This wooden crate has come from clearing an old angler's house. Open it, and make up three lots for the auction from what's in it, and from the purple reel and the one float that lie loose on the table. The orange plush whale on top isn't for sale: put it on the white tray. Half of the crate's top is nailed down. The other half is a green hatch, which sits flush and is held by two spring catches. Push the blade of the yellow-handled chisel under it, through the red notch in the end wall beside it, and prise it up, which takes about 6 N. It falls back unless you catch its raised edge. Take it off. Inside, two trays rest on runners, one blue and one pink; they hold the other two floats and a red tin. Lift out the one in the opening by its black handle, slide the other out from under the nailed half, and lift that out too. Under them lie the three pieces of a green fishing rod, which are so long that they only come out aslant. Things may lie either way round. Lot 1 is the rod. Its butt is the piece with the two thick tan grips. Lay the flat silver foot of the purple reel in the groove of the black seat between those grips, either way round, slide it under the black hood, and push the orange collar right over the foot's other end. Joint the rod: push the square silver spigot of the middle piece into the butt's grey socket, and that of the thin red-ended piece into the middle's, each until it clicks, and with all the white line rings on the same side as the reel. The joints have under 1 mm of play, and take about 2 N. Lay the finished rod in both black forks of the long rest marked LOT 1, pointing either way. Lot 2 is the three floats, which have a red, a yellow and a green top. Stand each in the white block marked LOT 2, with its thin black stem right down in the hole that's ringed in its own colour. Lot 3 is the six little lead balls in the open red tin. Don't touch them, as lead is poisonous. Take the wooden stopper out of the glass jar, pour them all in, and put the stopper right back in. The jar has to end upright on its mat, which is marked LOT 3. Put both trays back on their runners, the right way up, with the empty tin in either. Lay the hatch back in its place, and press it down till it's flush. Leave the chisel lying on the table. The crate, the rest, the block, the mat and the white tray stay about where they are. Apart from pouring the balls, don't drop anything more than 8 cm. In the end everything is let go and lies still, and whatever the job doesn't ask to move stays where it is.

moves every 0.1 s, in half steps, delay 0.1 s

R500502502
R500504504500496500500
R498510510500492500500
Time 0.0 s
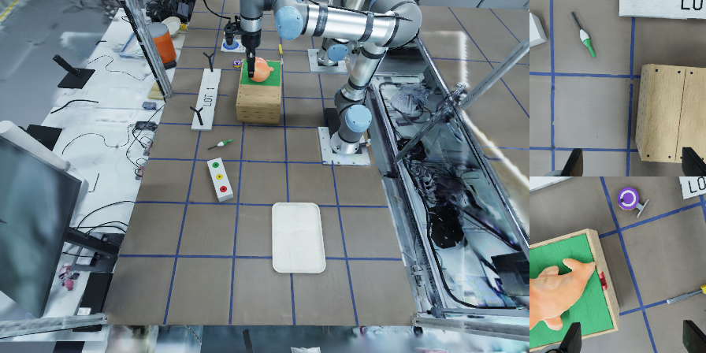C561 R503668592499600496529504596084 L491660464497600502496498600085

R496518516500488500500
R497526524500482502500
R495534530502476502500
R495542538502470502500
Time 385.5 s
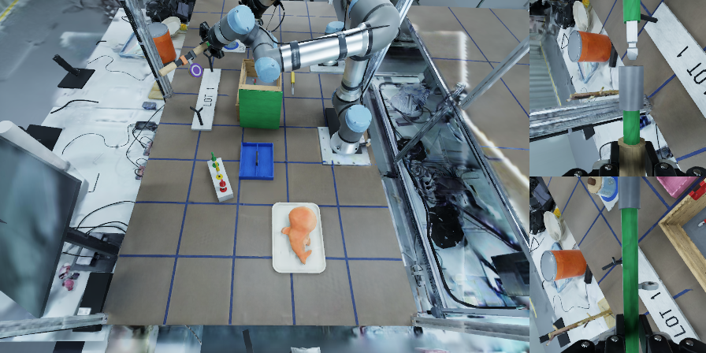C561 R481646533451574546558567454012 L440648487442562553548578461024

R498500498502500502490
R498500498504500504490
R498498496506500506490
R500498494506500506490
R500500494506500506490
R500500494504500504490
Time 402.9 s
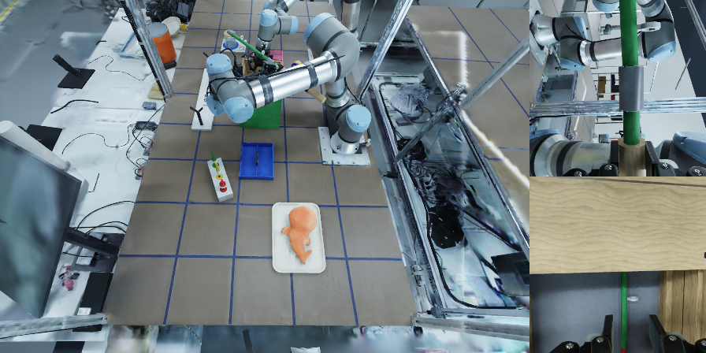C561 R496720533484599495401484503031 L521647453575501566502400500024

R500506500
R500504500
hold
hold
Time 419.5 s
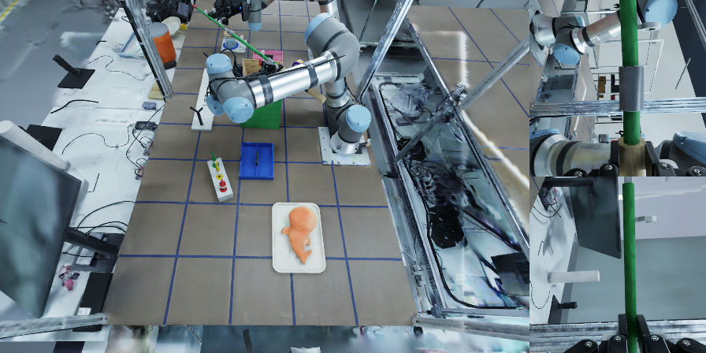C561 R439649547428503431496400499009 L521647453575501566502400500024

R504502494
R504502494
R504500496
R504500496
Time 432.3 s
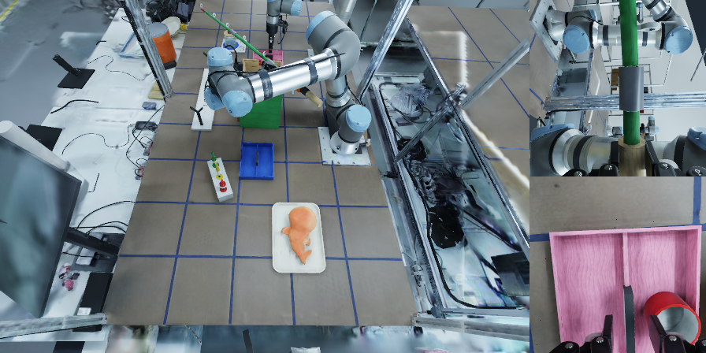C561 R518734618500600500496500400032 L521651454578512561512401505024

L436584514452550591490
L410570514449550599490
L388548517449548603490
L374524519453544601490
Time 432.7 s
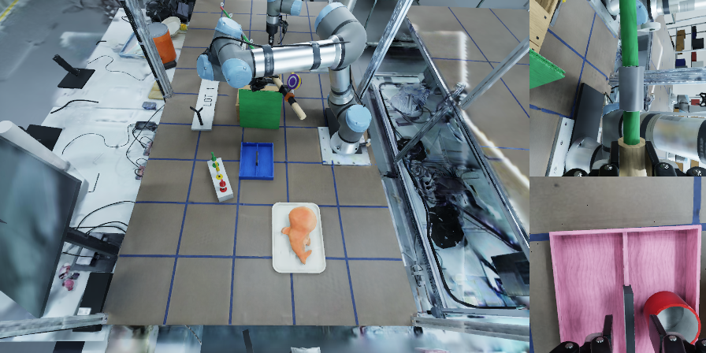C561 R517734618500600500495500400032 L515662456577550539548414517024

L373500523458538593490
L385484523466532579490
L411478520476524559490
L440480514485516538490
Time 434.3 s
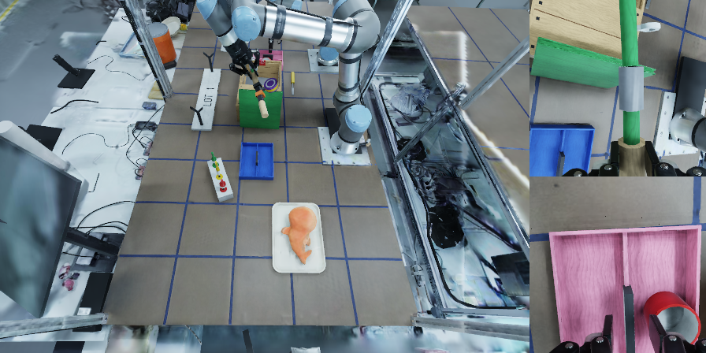C561 R517734618500600500495500400032 L494662460544589509588455517024

L426558514492506518490
L405574521491508524490
L385586529491510530490
L369596538489510536490
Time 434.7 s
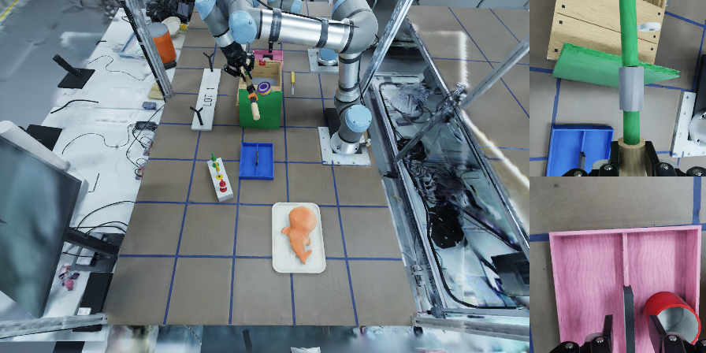C561 R518734618500600500495500400032 L486668461537593505591463516024

L355602546489512540490
L345608556489512544490
L340610564489512548490
L336610576489512550490
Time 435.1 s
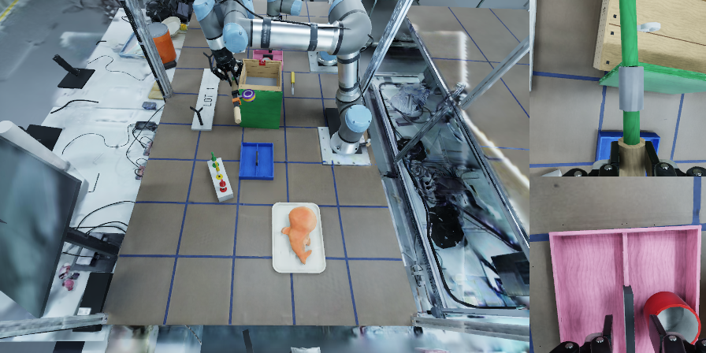C561 R518734618500600500495500400032 L469679466521598499597480513024

L338606586489512552490
L342602594491512554490
L349596604493512556490
L359588610495512556490
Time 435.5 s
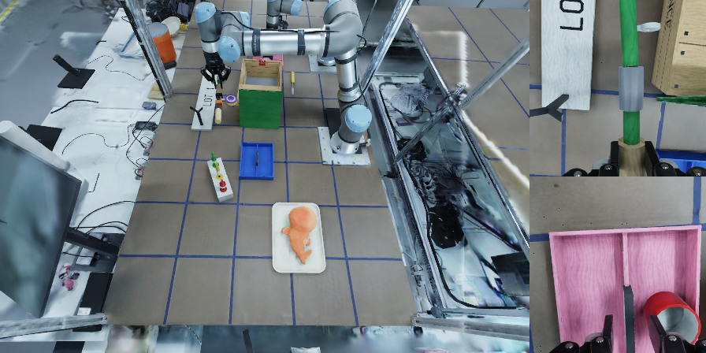C561 R518734618500600500495500400032 L449691476498600494600502508024

L371582613495512556490
L385572617497510556490
L399564617499510554490
L415556614501508552490
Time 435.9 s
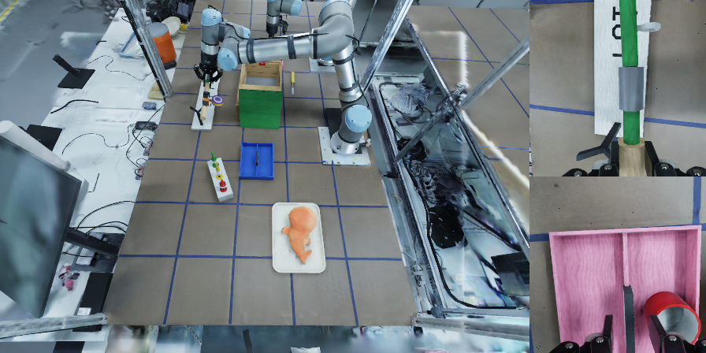C561 R518734618500600500495500400032 L433700490474596493597526502024

L429548610503508548490
L443542604503506544490
L457536595503506540490
L468530583505504534490
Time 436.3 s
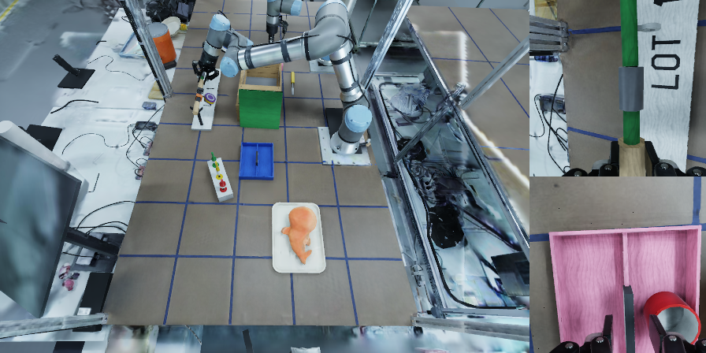C561 R518734618500600500495500400032 L423706503454589495589546499024

L476524571505504528490
L483520556505502522490
L491516540502502516490
L495514526502500510490
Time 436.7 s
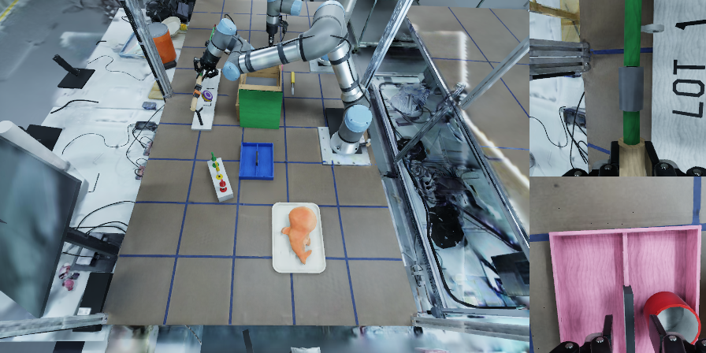C561 R518734618500600500495500400032 L420708512443582497582557499024

L498512514
L500510506
L500510502
L502510500
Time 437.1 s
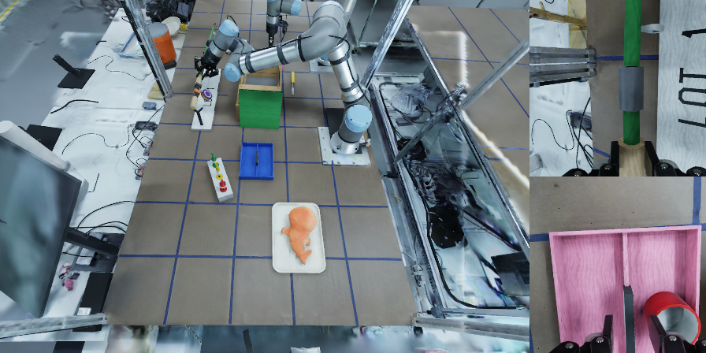C561 R518734618500600500495500400032 L419708514440580498580560499024

L502510500
L502506500
L500504500
hold
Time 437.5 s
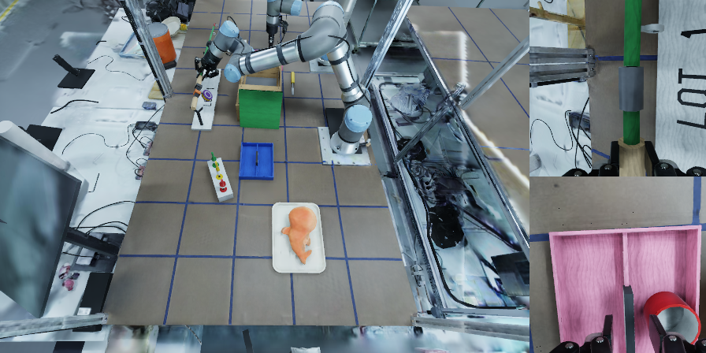C561 R518734618500600500495500400032 L419709515440580498580560499024

hold
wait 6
L500508500500502498490
L500516500
L500524500500502494490
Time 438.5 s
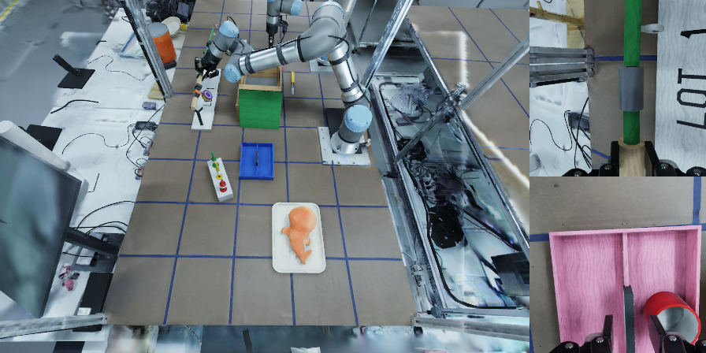C561 R518734618500600500495500400032 L419709515440580498580560499024

L500528498502502494490
L500530498502500494490
L500528498502500494490
L500526498502500494490
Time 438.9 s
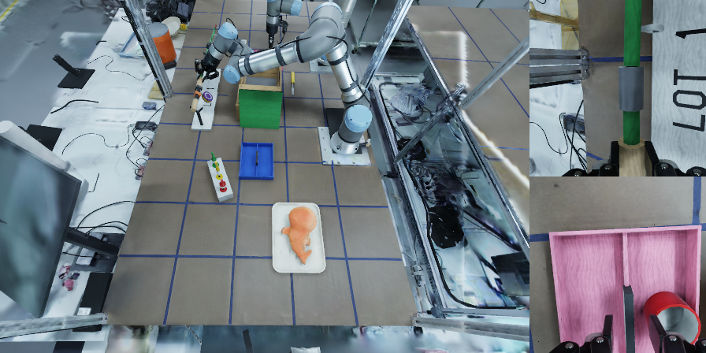C561 R518734618500600500495500400032 L419712515442581499581558499024

L500524498
L500522498500500494490
L500522500
L500516500
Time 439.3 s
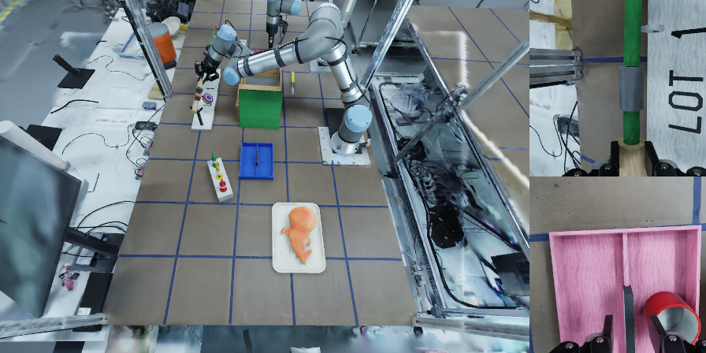C561 R518734618500600500495500400032 L419715515444583499583556499024

L500516500
L500514500502500498490
L500514500
L500514500
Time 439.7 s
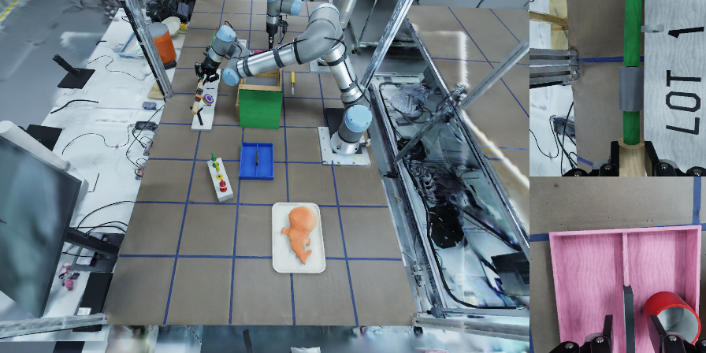C561 R518734618500600500495500400032 L419717515445583499583555499024

L500512498502500498490
L500512498
L500512498
L502512498
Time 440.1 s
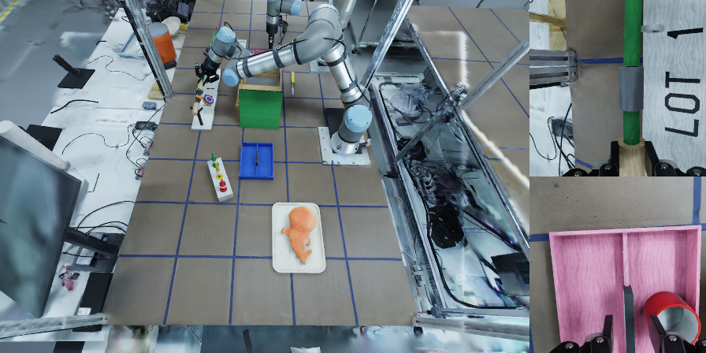C561 R518734618500600500495500400032 L419718515445584500584555499024

L502512498
L502512498
L500512498
L500512498
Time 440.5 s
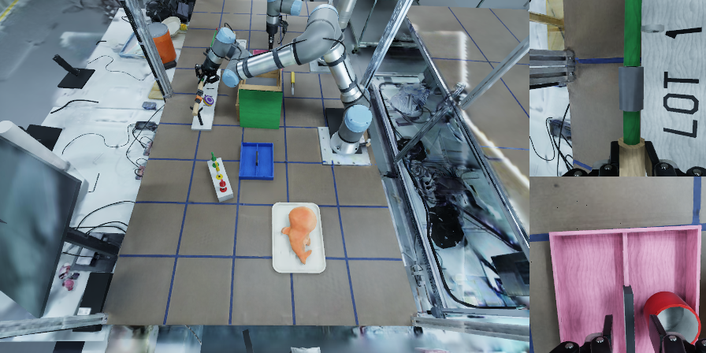C561 R518734618500600500495500400032 L419719515446584500584554499024

L500512498
L500512498
L500512500
L500510500
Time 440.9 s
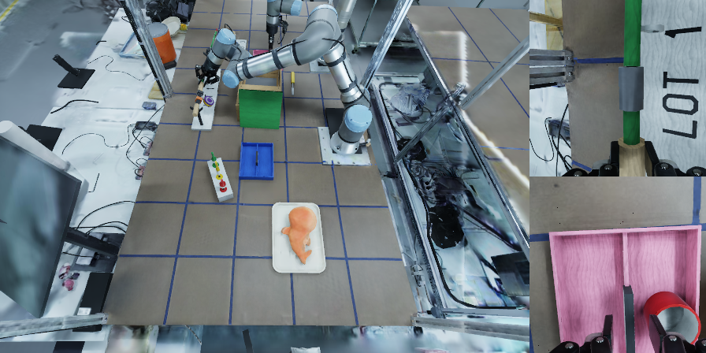C561 R518734618500600500495500400032 L419720515446584500584554499024

L500508500
L502506498
L502504498
L502504498
